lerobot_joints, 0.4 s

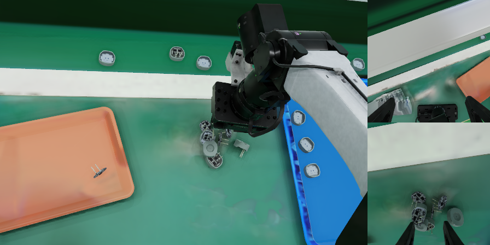R joints 23 108 78 -61 -1 11, 311 -175 55, -2 1 -100, 21 -98 -2, 40. L joints 22 62 90 -92 11 20, 189 353 302, 47 -1 -88, 0 -100 1, 94. Camera 0 1 705, 40 -15 -90, 25 -93 26
{"right_j1.pos": 23.0, "right_j2.pos": 107.6, "right_j3.pos": 77.7, "right_j4.pos": -60.9, "right_j5.pos": -0.7, "right_j6.pos": 10.6, "right_grip.pos": 42, "left_j1.pos": 22.1, "left_j2.pos": 62.3, "left_j3.pos": 90.1, "left_j4.pos": -91.9, "left_j5.pos": 10.7, "left_j6.pos": 19.6, "left_grip.pos": 100}

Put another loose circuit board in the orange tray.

{"right_j1.pos": 25.6, "right_j2.pos": 106.6, "right_j3.pos": 77.8, "right_j4.pos": -62.0, "right_j5.pos": -0.1, "right_j6.pos": 6.0, "right_grip.pos": 42, "left_j1.pos": 22.1, "left_j2.pos": 62.3, "left_j3.pos": 90.1, "left_j4.pos": -91.9, "left_j5.pos": 10.7, "left_j6.pos": 19.6, "left_grip.pos": 100}
